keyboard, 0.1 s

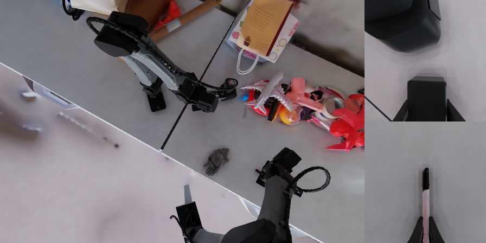R 367 797 -107, 37 90 -22, -53 1 -85, 9. L 102 790 235, 42 89 19, 12 16 -98, 42. Camera 812, 0 99 17, 100 0 0

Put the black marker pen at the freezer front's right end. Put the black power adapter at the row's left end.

R> x9 L> r2 x42
